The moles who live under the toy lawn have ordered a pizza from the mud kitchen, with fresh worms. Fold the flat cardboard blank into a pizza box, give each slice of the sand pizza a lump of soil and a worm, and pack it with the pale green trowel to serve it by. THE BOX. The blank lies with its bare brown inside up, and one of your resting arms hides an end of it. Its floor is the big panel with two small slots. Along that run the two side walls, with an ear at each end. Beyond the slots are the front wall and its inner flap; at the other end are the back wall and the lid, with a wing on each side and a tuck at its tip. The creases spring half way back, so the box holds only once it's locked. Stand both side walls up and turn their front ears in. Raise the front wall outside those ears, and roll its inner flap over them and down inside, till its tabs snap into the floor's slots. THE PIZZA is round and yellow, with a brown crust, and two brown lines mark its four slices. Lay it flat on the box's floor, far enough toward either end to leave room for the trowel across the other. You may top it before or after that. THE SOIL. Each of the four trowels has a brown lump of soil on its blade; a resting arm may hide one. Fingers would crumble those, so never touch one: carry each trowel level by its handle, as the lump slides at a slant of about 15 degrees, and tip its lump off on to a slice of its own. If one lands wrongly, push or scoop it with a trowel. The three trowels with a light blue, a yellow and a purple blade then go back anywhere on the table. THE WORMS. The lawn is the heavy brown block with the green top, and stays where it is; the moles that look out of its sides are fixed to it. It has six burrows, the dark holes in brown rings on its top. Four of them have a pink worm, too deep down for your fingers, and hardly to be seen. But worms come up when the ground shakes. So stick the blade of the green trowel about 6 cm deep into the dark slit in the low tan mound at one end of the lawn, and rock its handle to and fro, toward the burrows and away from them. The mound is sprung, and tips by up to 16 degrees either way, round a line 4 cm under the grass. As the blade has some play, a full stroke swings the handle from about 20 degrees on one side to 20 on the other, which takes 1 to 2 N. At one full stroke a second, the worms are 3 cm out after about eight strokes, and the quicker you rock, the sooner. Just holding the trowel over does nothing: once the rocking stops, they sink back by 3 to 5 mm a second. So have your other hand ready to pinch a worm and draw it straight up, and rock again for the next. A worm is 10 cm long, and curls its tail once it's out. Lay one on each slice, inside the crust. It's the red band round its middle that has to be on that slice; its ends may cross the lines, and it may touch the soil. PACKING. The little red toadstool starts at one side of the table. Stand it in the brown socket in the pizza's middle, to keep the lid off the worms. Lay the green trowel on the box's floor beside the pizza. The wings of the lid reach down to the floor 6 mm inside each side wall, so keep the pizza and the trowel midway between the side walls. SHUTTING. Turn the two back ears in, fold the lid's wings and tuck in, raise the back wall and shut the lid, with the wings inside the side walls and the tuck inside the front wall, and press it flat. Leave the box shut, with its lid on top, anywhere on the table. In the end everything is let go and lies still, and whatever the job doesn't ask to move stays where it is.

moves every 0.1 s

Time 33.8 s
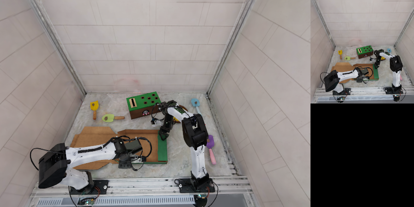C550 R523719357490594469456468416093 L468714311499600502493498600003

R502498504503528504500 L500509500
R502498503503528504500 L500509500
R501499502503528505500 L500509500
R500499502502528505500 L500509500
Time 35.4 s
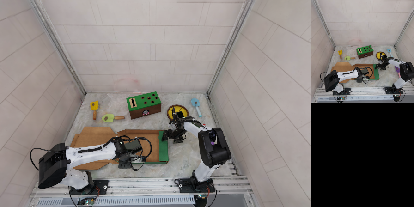C550 R528722347454588491412453498093 L468714311499600502493498600003

R500494506504512503500 L500509500
R500494509504506502500 L500509500
R500494509505503501500 L500509500
R500495509505502501500 L500509500
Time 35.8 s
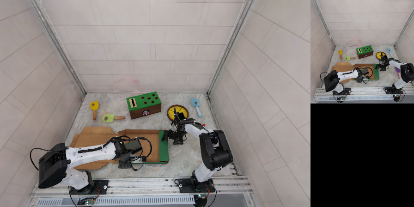C550 R528722346452587493412452505093 L468714311499600502493498600003

R500495508506501501500 L500509500
R500495508506500501500 L500509500
R501495508506500500500 L500509500
R501495508506500500500 L500509500
R501495508506500500500 L500509500
R501495508506500500500 L500509500
R501495508506500500500 L500509500
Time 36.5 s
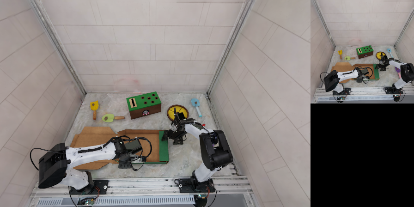C550 R528722346452587493412452506093 L468714311499600502493498600003

R501495508506500500500 L500509500
R501496507505500500500 L500509500
R501497505504500500500 L500509500
R501499502 L500509500
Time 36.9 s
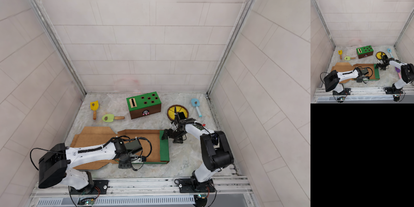C550 R527721348451587497413451504093 L468714311499600502493498600003

L500509500
L500509500
L500509500
R493498496501500501460 L500509500
